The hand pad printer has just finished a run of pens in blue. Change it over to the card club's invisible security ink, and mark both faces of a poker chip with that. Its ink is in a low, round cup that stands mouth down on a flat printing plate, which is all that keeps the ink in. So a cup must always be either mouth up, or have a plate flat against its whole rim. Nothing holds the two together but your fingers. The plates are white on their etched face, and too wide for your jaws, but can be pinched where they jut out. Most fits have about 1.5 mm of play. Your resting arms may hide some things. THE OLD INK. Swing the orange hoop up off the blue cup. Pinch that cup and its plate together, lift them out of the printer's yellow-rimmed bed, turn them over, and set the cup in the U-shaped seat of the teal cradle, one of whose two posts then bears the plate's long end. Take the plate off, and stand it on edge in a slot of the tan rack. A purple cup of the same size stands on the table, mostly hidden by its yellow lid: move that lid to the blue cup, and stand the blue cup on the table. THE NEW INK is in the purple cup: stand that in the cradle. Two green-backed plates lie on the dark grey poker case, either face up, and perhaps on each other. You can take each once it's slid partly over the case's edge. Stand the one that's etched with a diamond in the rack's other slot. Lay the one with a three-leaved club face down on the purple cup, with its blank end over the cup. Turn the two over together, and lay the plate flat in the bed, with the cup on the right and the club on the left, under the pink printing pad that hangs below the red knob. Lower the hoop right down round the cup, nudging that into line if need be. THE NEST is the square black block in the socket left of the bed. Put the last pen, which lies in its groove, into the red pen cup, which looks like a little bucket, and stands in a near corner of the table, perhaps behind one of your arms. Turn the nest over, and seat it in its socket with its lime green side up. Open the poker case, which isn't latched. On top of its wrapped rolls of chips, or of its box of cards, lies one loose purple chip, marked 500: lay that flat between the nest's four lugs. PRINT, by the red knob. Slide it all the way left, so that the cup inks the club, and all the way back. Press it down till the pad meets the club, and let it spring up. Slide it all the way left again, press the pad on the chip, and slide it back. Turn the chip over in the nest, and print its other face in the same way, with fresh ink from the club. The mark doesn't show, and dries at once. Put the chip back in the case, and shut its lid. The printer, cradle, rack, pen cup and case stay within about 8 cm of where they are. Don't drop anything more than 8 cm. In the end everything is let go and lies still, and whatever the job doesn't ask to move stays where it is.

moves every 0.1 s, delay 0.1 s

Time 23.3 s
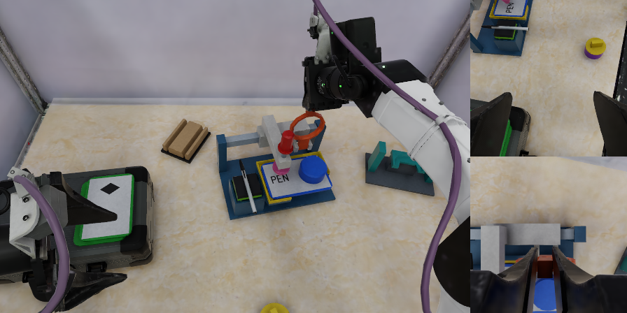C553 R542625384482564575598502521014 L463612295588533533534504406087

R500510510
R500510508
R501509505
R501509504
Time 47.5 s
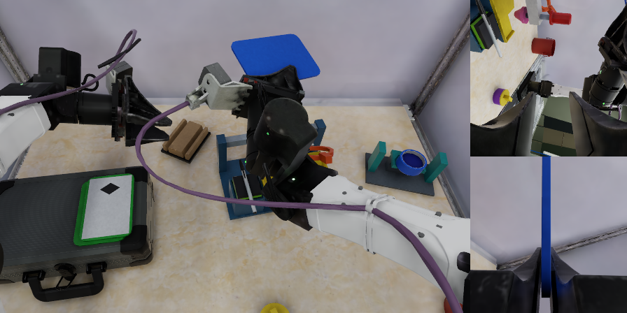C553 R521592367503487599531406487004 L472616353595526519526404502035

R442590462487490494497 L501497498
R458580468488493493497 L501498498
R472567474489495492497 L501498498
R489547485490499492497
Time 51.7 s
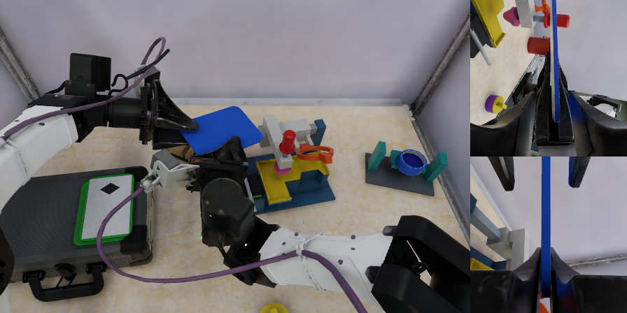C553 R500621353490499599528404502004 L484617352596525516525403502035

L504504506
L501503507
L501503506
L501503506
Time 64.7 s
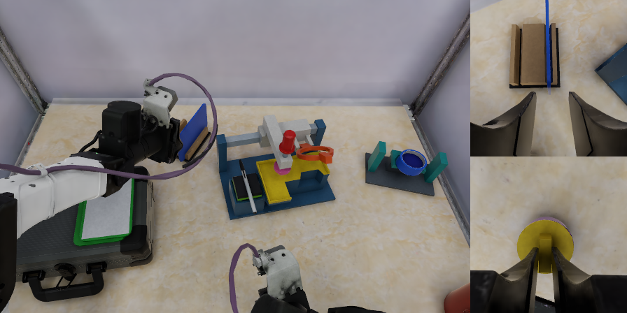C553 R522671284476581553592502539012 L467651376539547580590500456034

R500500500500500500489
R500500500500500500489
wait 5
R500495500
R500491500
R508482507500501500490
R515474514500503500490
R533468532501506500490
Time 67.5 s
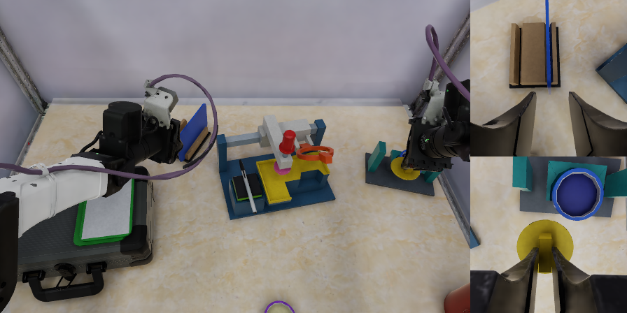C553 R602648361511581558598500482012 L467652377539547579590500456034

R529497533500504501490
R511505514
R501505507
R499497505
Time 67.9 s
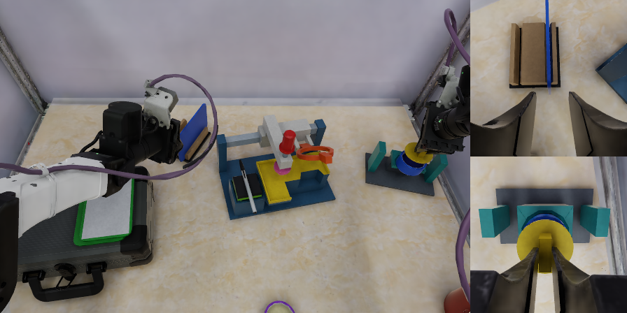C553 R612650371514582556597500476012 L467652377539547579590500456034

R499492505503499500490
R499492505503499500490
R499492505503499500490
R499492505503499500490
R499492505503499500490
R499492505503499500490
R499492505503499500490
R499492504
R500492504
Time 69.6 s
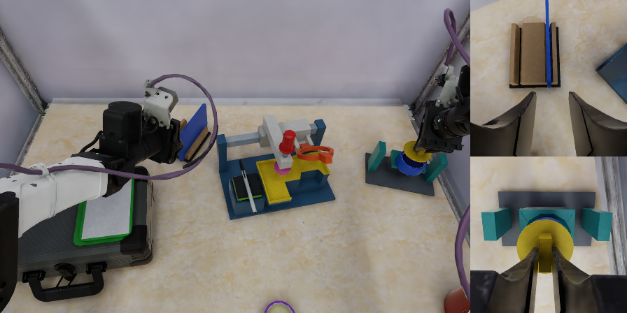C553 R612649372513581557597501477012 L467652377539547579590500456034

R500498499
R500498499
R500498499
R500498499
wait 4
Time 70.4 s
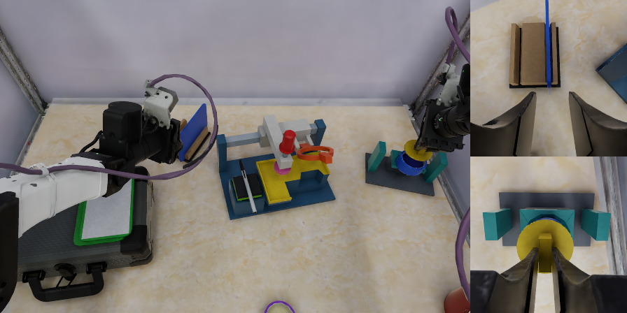C553 R612648372513581558597500477012 L467652377539547579590500456034

R500502499
hold
R500505498
R500508497498500501490
R500510497
R500512496
R501515495497500502490
R501517494497500502490
R501517494496500502490
R500517494496500502490
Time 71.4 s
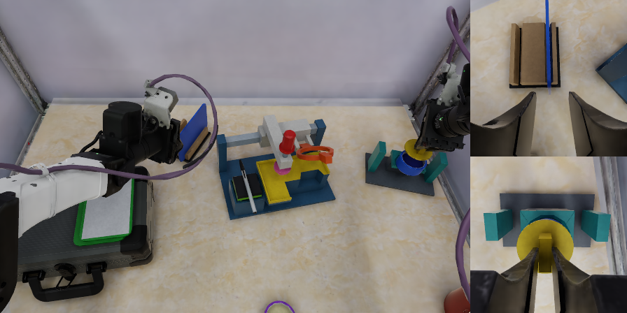C553 R612648372513580558597501478012 L467652377539547579590500456034

R500516494496500502490
R500516494496500502490
R500516494496500501490
R500516494496501501490
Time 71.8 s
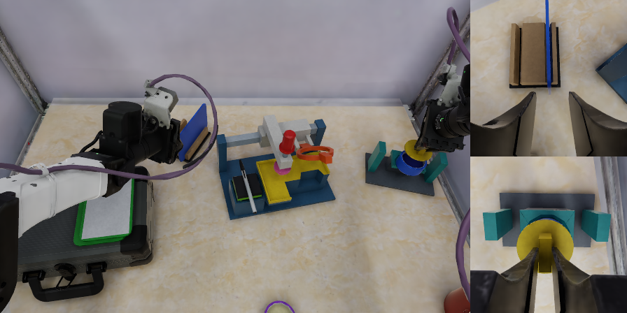C553 R612649372512580558598501478012 L467652377539547579590500456034

R500515495496501501490
R500512496497501501490
R501509498
R501508499
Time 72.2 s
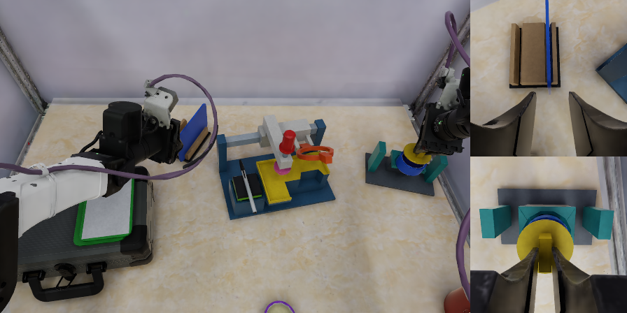C553 R612650371512581557597501478012 L467652377539547579590500456034

R500507500
R500505501
R500504501
R500502501
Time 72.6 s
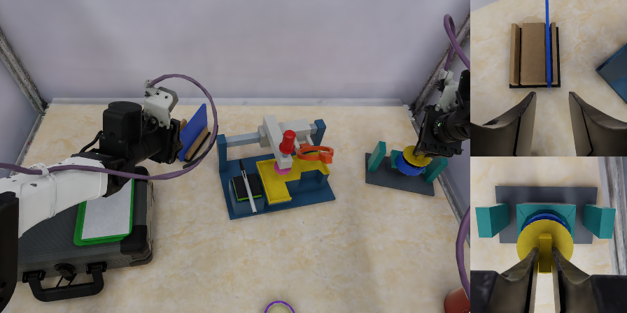C553 R612652371512582556597501478012 L467652377539547579590500456034

hold
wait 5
R499502501
R499504501
R499507501
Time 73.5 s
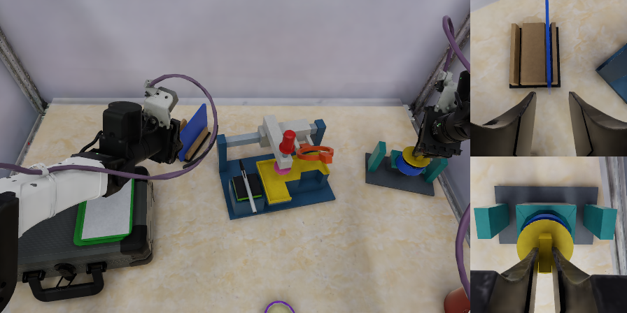C553 R612652371512582556597502477012 L467652377539547579590500456034

R499510500
R499510498
R499508498
R499505499
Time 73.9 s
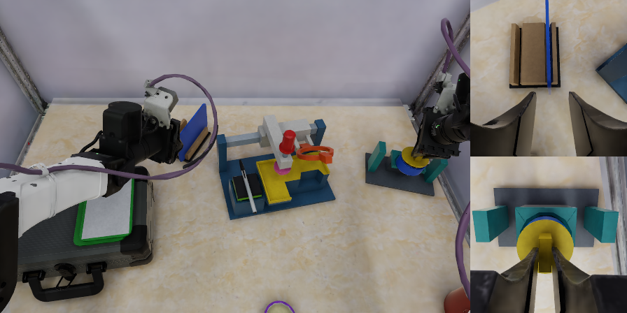C553 R612654371512582556597502477012 L467652377539547579590500456034

R499503499
R499504499
R499504498
R499503498
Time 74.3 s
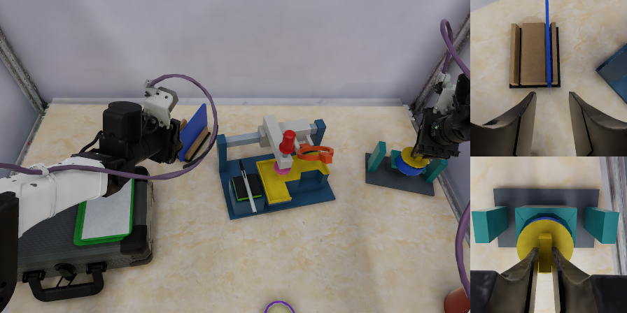C553 R612654371512582556597502477012 L467652377539547579590500456034

R499502499
hold
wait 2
R499500500500499500540
R499500500500499500540
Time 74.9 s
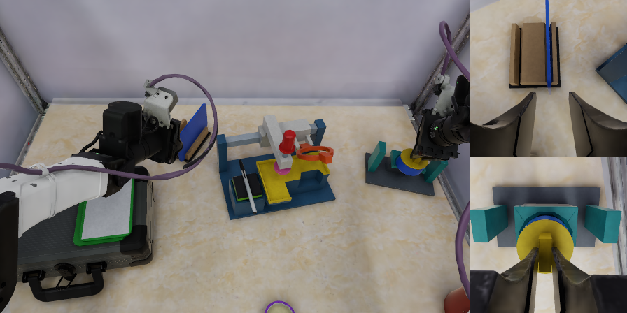C553 R612655371512582556597502477013 L467652377539547579590500456034

R500500500500499500540
R500500500500500500530
R500500500500500500526
R500500500500500500517
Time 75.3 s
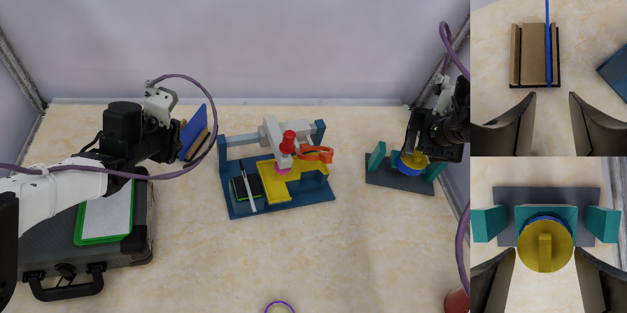C553 R612655371512582556597502477069 L467652377539547579590500456034

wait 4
R500503500
R500507500
R501511500501500499500
R500514499
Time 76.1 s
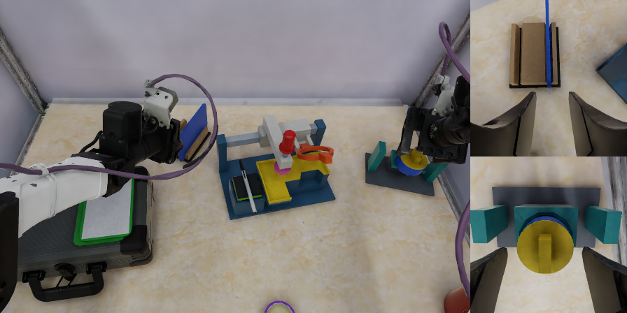C553 R612656371512582556597502477077 L467652377539547579590500456034

R501513500502501499500
R501509502
R502505504503501498500
R502504504503501498500
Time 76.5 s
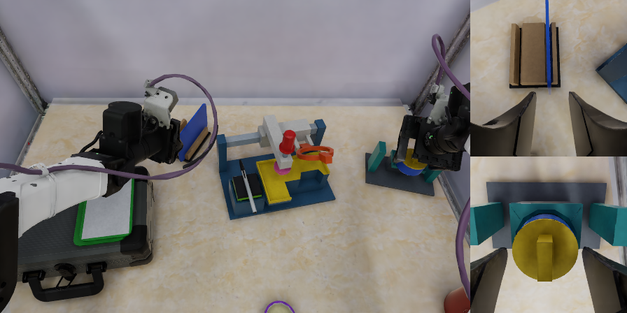C553 R612661370512582556597502477077 L467652377539547579590500456034

R503504503503501498500
R503504502
R503502501
R502499502
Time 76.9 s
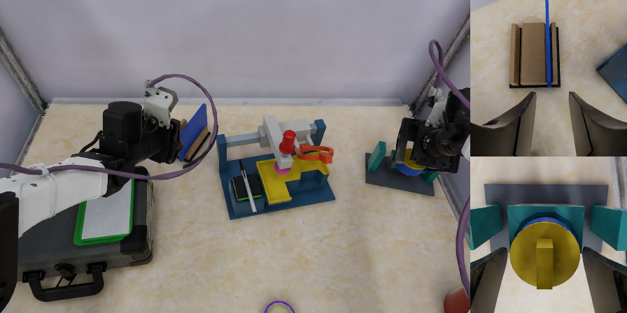C553 R612663370512581557597501477077 L467652377539547579590500456034

R503498502
R502499500
R503499500
R502499500
R502499500500501499460
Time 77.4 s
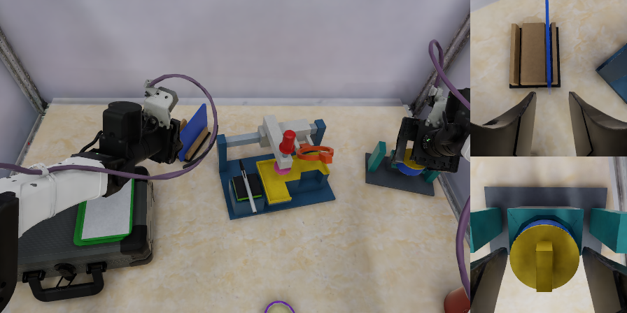C553 R612663371513581558597501477077 L467652377539547579590500456034

R501499500500501500460
R501499499500501500460
R501499500500501500460
R500499500500500500460
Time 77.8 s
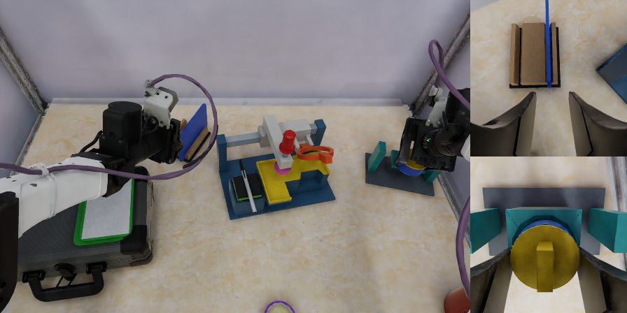C553 R613662371513580558597501477062 L467652377539547580590500456034

R500499500500500500460
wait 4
R500494500
R500489499
R492485489500498500490
R484480479500495500490
R466485455500489500490
R451490435501484500490
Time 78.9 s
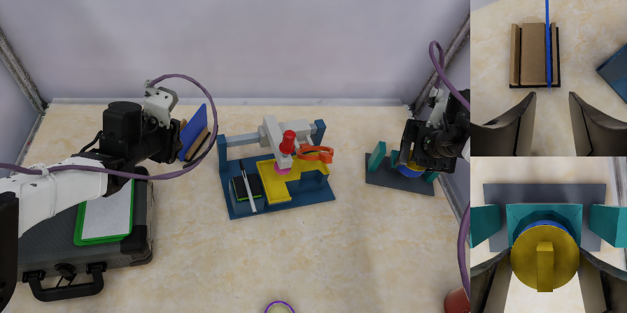C553 R612662368513581557597501477062 L467652377539547580590500456034

R438495427503479499490
R433496432506476499490
R435496440509474499490
R437497441510475500490
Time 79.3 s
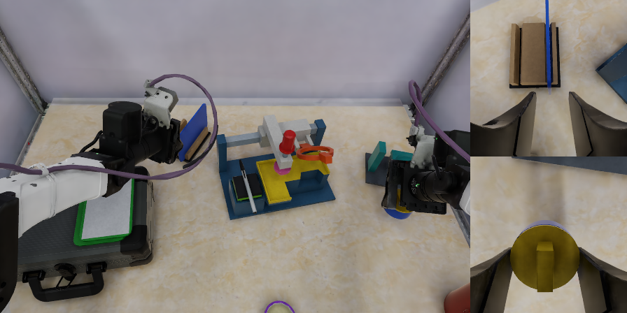C553 R595666340504584553600500492062 L467652377539547580590500456034

R438499440510475500490
R436502437509475501490
R437503437507476501490
R438506435505477502490
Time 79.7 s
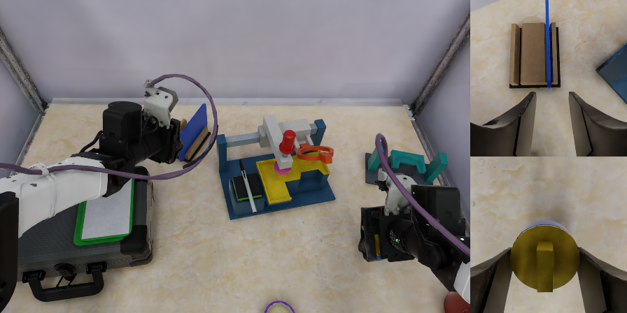C553 R576667318491581558599499516062 L467652377539547580590500456034

R452507445502484501490
R466509454499490501490
R486508473497498500490
R498506487497502499490
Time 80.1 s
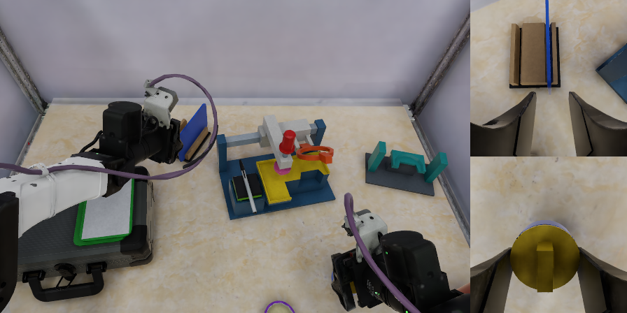C553 R559668302476577559592500538062 L467652377539547580590500456034

R503505494498503499490
R503503497
R502503497
R501502498
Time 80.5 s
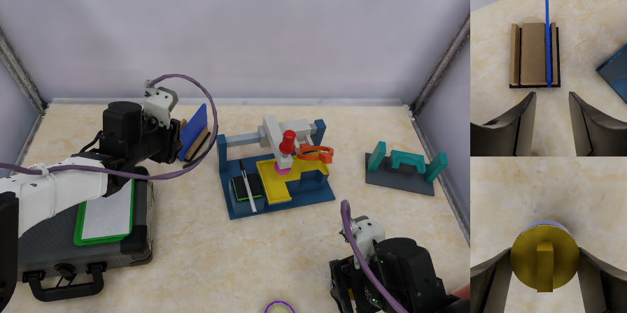C553 R559669300477578558593500536062 L467652377539547580590500456034

R500507499
R500513499
R500521500
R498524504
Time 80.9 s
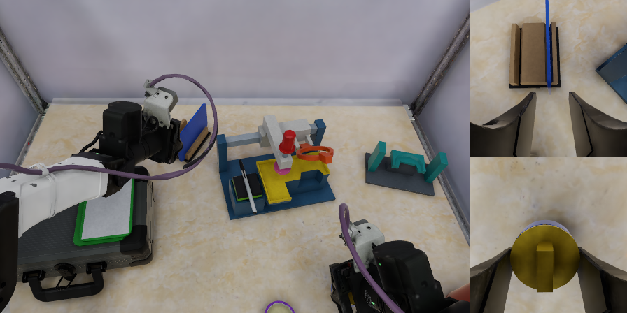C553 R560672298478580557593500536062 L467652377539547580590500456034

R496517508503500501490
R495509511505500502490
R495501511505500502490
R497501507504499502490
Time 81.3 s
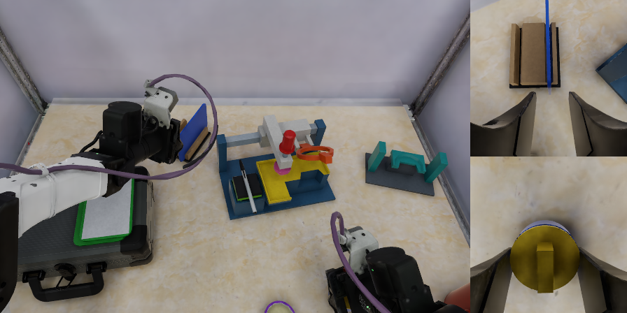C553 R560678298479580556593500536062 L467652377539547580590500456034

R498501503
R498501503
R498501501
R498502501
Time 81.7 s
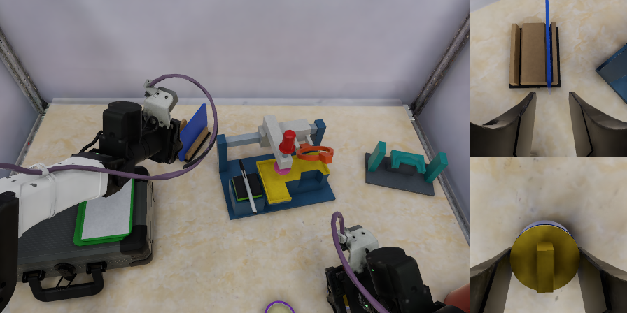C553 R559678299478579558594500535062 L467652377539547580590500456034

R498501501
R498501500
hold
hold
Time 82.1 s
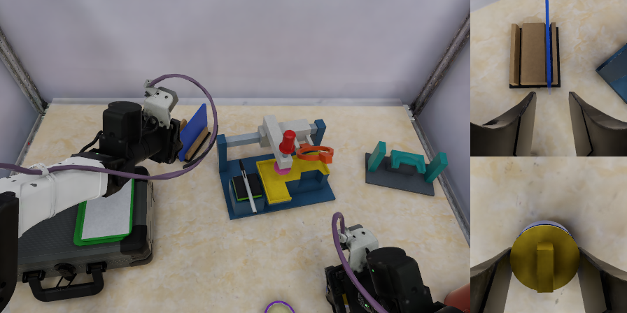C553 R559678300478577559594500535062 L467652377539547580590500456034

R500501498
R500501498
R500501498
R500502498499500500521
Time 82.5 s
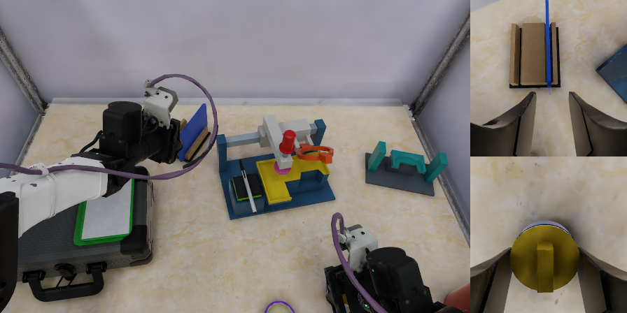C553 R559678300477577559593500536062 L467652377539547580590500456034

R500502498499500500521
R500501498499500500520
R500498501
R500496503
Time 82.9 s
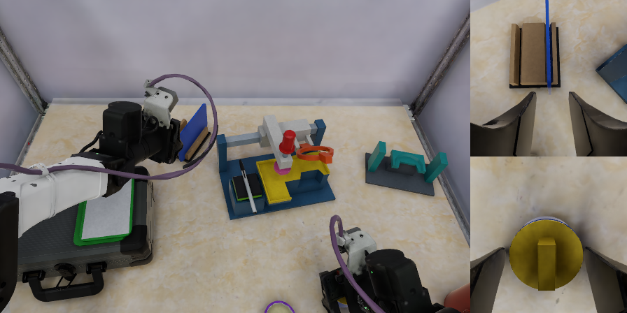C553 R559679299477579557593500537081 L467652377539547580590500456034

R500496503
R500496503
R500490501
R501484499
R502468495
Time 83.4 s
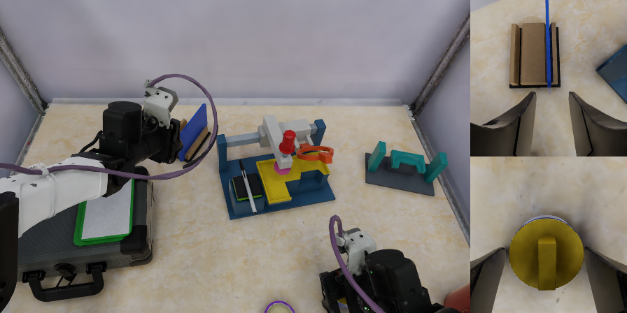C553 R559679298477579557593500537081 L467652377539547580590500456034

R502455492
R490449485499494500500
R479451477496487498500
R456468468493475496500
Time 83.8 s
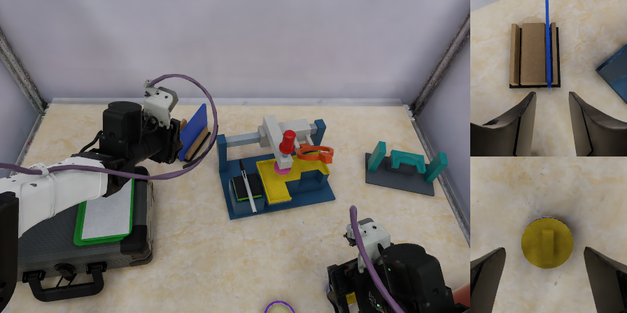C553 R557664298473574561592501540081 L467652377539547580590500456034

R442482465493468494500
R436504467494466494500
R436516473496467495500
R449517486499476499500
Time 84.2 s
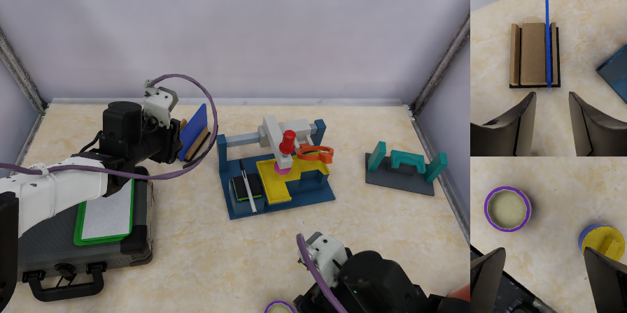C553 R538660286457581541570501571081 L467652377539547580590500456034

R456512495502482503500
R469502502504490506500
R479496504505494506500
R488496503504497504500
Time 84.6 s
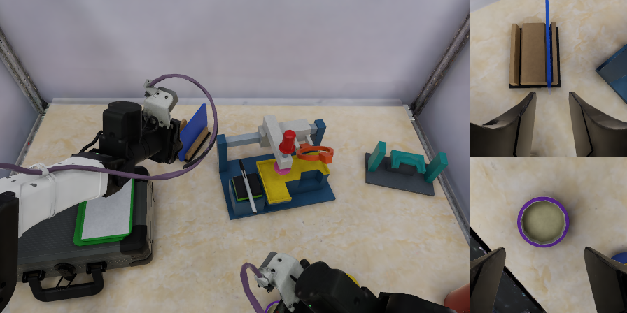C553 R528666283454583531557501582081 L467652377539547580590500456034

R493498501502498502500
R495499500502498502500
R496500500
R497500500
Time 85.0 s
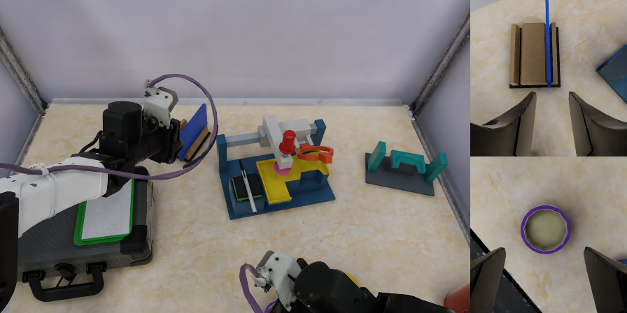C553 R526665283451581532556501583081 L467652377539547580590500456034

hold
R501502499
R502502499
R501501499
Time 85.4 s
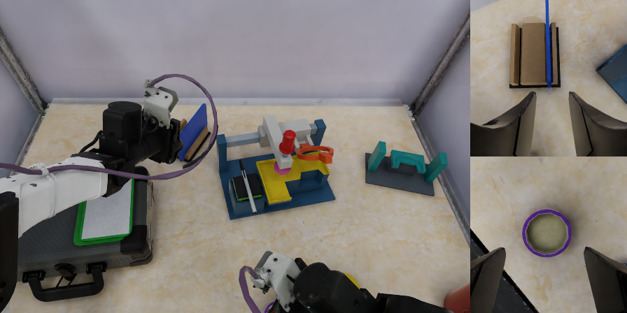C553 R525665283450580532555500584081 L467652377539547580590500456034

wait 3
R500503500
R500507501
R499516502
R497521504
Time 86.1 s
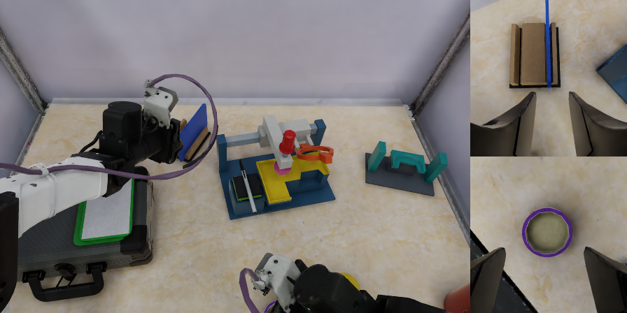C553 R526666283450580532555500584081 L467652377539547580590500456034

R496520504
R495516506
R494511507
R494510507
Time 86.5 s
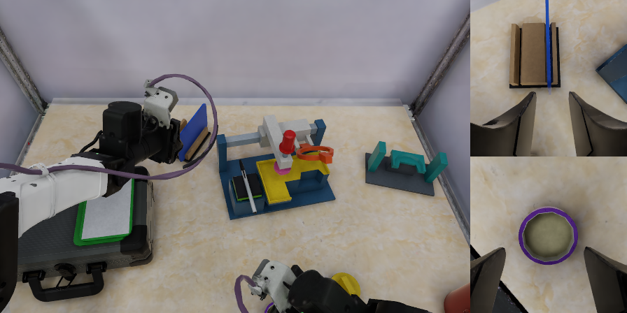C553 R525673283451581531554500584081 L467652377539547580590500456034

R496511506
R496510505
R497506505
R497506505
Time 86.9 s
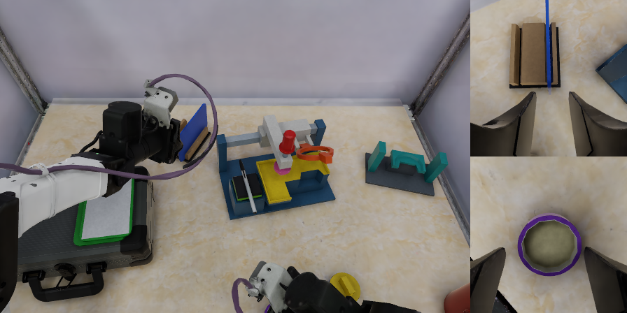C553 R524676283450581532554500584081 L467652377539547580590500456034

R498507505500502500500
R499508504
R500507504
R501504503
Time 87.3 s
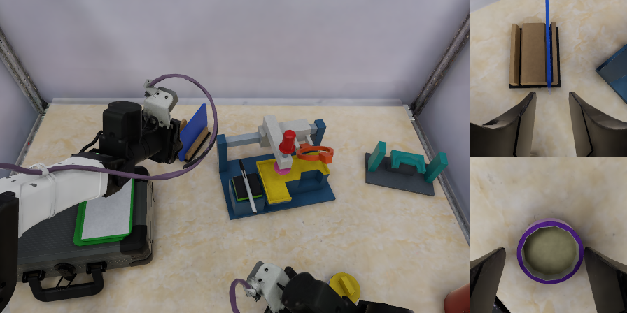C553 R523678284450581532553500585081 L467652377539547580590500456034

R501502503
R501502502
R502502502
R502502502
